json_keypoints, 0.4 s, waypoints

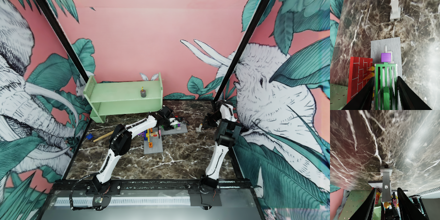R 404 -380 80, -1 41 -91, -100 0 1, 41. L 400 -125 81, 27 -51 -82, -96 -10 -26, 47. Camera -106 -46 891, 63 -2 -77, -1 -100 2
{"right": {"points": [404.9, -428.6, 189.7, 434.7, -379.8, 79.8, 373.5, -379.8, 80.3]}, "left": {"points": [367.5, -64.4, 179.6, 368.4, -128.5, 72.9, 432.3, -121.6, 90.0]}}

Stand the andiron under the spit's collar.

{"right": {"points": [404.0, -422.1, 173.6, 433.7, -373.4, 63.6, 371.6, -373.4, 64.4]}, "left": {"points": [367.5, -64.3, 179.6, 390.7, -126.1, 78.8, 409.9, -124.1, 84.0]}}
